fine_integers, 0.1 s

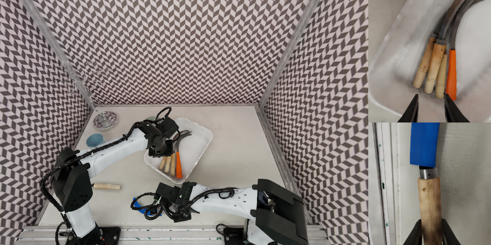R 99 -25 47, 6 16 -99, 98 17 8, 23. L 323 45 121, 25 -5 -97, 6 -100 7, 33. Camera -41 -58 798, 63 1 -78, 0 -100 -1
9882,-2491,4732,-19719,-23623,-2421,2316,32290,4528,12093,30548,1083,3828,3323

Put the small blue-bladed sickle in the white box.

10762,-2371,9269,-22568,-20939,-2622,24,29554,7359,15342,30339,4308,2799,3247
